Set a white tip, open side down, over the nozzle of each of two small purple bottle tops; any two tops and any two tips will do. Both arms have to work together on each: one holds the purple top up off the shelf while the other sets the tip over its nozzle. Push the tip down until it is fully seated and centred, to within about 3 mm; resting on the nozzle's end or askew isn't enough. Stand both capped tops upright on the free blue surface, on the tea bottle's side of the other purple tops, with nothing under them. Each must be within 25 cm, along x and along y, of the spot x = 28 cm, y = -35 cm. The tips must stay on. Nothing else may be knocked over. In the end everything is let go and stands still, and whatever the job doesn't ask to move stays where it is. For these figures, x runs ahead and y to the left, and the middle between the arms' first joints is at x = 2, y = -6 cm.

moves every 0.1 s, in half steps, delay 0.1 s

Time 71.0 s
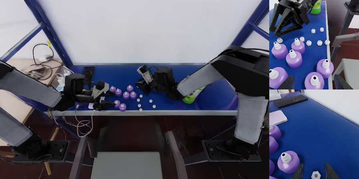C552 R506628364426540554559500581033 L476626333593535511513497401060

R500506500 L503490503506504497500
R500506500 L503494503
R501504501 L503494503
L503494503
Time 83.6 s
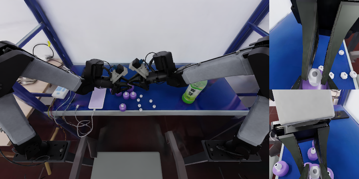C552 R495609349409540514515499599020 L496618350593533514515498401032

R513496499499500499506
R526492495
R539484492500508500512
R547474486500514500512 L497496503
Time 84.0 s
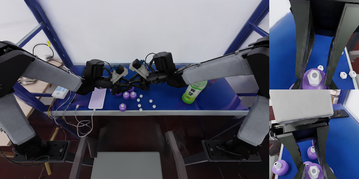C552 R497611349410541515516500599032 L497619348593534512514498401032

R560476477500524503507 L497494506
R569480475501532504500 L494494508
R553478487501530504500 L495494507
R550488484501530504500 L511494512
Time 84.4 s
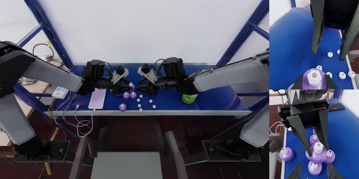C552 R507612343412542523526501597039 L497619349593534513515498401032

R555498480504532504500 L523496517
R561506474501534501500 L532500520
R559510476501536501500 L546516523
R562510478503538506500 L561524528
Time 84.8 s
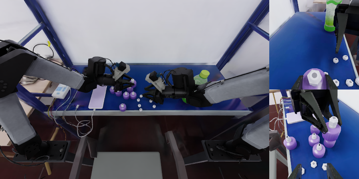C552 R515616336416542533537500593039 L501616355594531515516501401032

R560512480501536504500 L567524525
R556522487500538503500 L573526523
R547522492501538504500 L574528527
R543524496501538504500 L570528526
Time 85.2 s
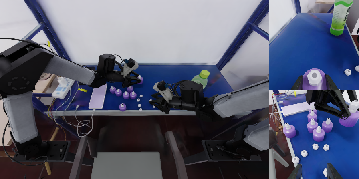C552 R523621329420540545549500587039 L512617362594531515516500401032

R535532503499536501500 L571532524
R528538510497534500500 L574536524
R521534514499530499500 L571536521
R518520516499524499500 L570544520
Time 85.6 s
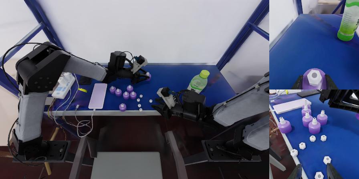C552 R526627327426540554559500581039 L523620369594531515516500401032

R515506516499518499500 L568548521
R511494515500514503500 L563548518
R507494510500510503500 L545544505
R505494509501508501500 L537542499
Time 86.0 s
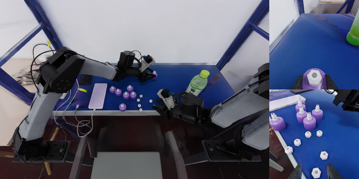C552 R527628328429541557562500578039 L531623374594532516516500401032

R505494509501508501500 L533542497
R504494507501506501500 L531546496
R503494506 L529550493496502504500
R500494503 L525546488496502504500
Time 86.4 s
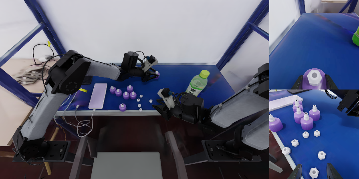C552 R528628329431541559565500576039 L536627377594531516517501401032

R499494501 L520544487496504504500
R499494501 L518540487496504504500
R499494499 L516540485496504504500
R499494499 L515542484496504504500
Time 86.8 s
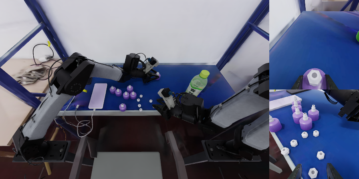C552 R528628329431541560565500576039 L537630378594531516517500401032

R497494500 L513540482496504504500
L512534481496504504500
L512528481
L512522481
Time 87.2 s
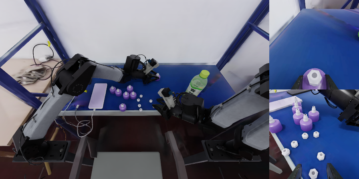C552 R528628329431540560565500576039 L537632378593532516517500401032

L512522481
L512524481
L509522483
L505516490
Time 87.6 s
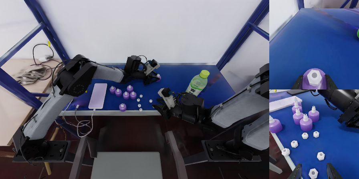C552 R528628329431540560565500576039 L538633377593532515516499401032

L500506497
hold
hold
hold
L499498501500500500518
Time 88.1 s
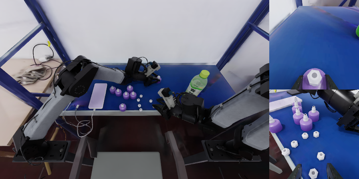C552 R528628329431540560565500576039 L539635376593533514515499401032

L499498501500500500518
L499496501500500500521
L497496500500500500510
L489478500500500500505
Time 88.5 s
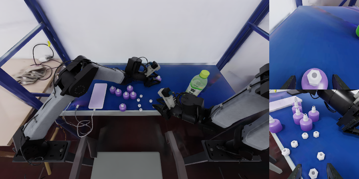C552 R528628329431540560565500576039 L539635376593533514515499401057

L479462498
L462430494
L448394488
L437378482506496492500
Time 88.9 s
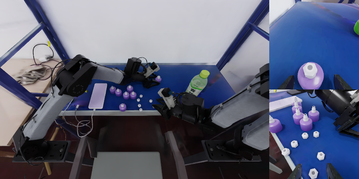C552 R528628329431540560565500576039 L535634373592537513515495401059

L432384473507492490500
L428414460506490495500
L428454449501486499500
L429472446501480499500
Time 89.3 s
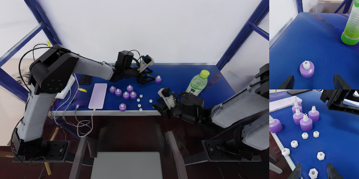C552 R528628329431540560565500576039 L525619368593533517519498402059

L430482442500476500500
L448484458500480500500
L454480453501482499500
L448480447501480499500
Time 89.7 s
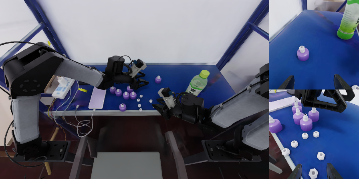C552 R528628329431540560565500576039 L516619360591534526528498404059

L436482437501476499500
L452480454501480499500
L451482456501480499500
L441486451501478499500
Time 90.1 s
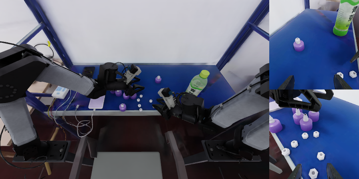C552 R528628329431540560565500576039 L510618352588534532535498406059

L432488438501476499500
L448486455501480499500
L447488457501478499500
L440490452500476497500
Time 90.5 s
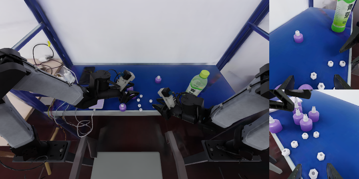C552 R528628329431540560565500576039 L501618342585534540544498410059

L430492439500476497500
L445492458503480497500
L448500467501478499500
L450510470501476499500
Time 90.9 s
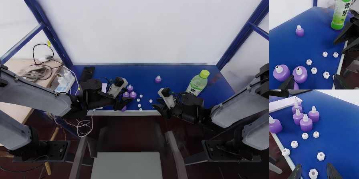C552 R528628329431540560565500576039 L494617334581534547551498414059

L450512467501478499500
L453510473501480499500
L458506481501482499500
L467506487501482499500
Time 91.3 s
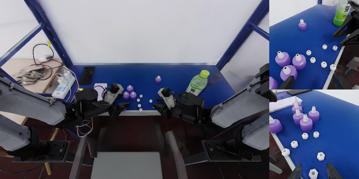C552 R528628329431540560565500576039 L490620329578534552556498417059

L472510493501484499500
L473512495501486499500
L473522495500488500500
L473532492498488504500
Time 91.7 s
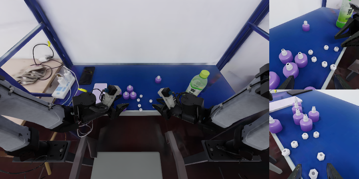C552 R528628329431540560565500576039 L488619328576531557561497421059

L473536492497488506500
L476526492498490504500
L476520495498492504500
L478516496498496504500
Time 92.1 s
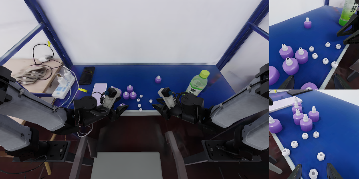C552 R528628329431540560565500576039 L488622327574532559564497423059

L479514495
L480514494
L479514495
L486508497
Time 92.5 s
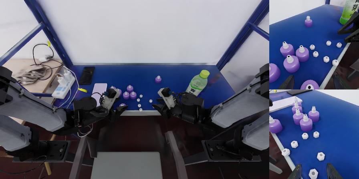C552 R528628329431540560565500576039 L486624326573534560564497423059

L492500500
L497496500
L497496500
L500494500
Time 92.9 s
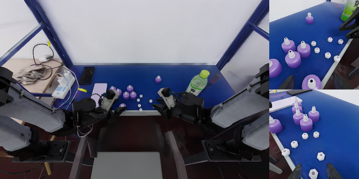C552 R528628329431540560565500576039 L485625326572535560565498424059

L500494500
L500494500
L500494500
hold
hold
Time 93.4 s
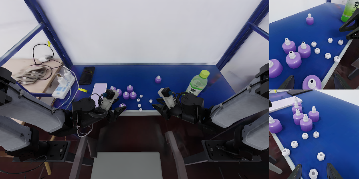C552 R528628329431540560565500576039 L485624326572534560565498424059

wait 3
R497514500 L503520506
R496524501 L505534512
R497530500 L502548509500500506500
R501540499496500496500 L500554506498500507500
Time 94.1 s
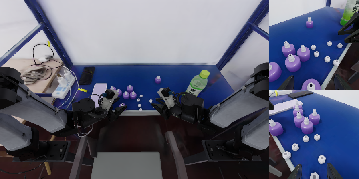C552 R527628330430538560565500576039 L486625327573531561565497424059

R500532500 L501544507
R501536499 L498548507498500507500
R503530497 L497538506498500507500
R504526499 L500530506
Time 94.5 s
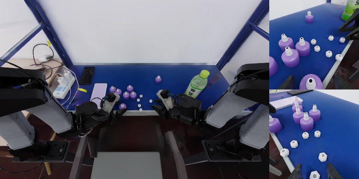C552 R527631330430538560565500576039 L486630327573531561565497424059

R504524499 L500528506
R504528499 L500532506500500506500
R504528499 L500530506500500506500
R504526499 L500528506
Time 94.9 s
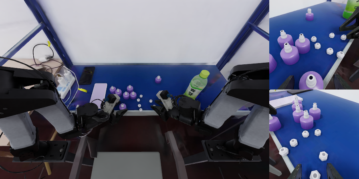C552 R526633330430538560565500576039 L486633327573531561565497424059

R504524499 L500526506
R504522499 L500524506
R506522497 L503518506
R506518497 L503514506
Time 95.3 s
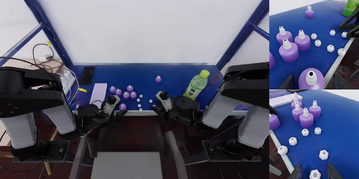C552 R526634330430538560565500576039 L486634327573532561565497424059

R506518497 L503512506
R506518497 L503512506
R506518497 L503512506
R506514497 L504510507
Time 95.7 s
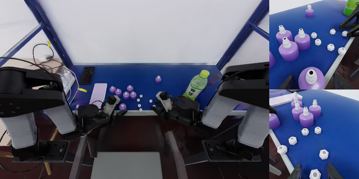C552 R526634330430539560565500576039 L485635327573532561565497424059

R504508499 L504504507
R501504499 L504500504
R503504500
hold
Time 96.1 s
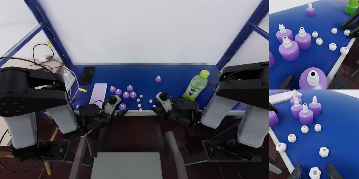C552 R527636330430539560565500576039 L486636328572533561565498424059

hold
hold
R503502500500500500495 L500502500500500500495
R503502500500500500495 L499502499500500500495
R501502499500500500489 L500500500500500500489
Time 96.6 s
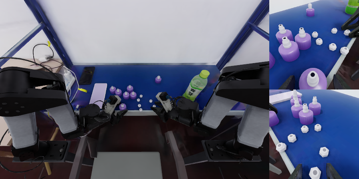C552 R527636330430539560565500576036 L486636328572533561565498424056

R501500499500500500489 L500498500500500500489
R501500499500500500489 L500498500501500499489
R503500500500500500489 L500498500501500499489
R503500500500500500489 L500500500500500500489
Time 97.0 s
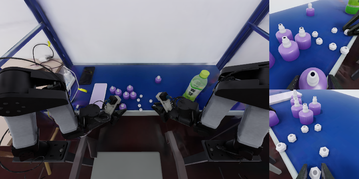C552 R527636330430539560565500576018 L486636328572532561565498424037

R501502499500500500493 L499502499499500501489
R501502499500500500494 L499502499499500501492
R501502499499500499495 L499502499499500501493
R501502499499500499495 L499502499500500500495
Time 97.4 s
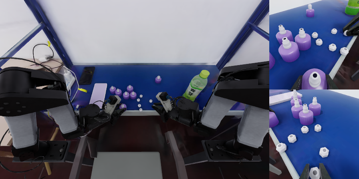C552 R527636330430539560565500576016 L486636328572532561565498424032

R501500499500500500505 L499500499500500500495
R503484500 L497488500499500501505
R506466500 L494476500
R504432502 L492450500
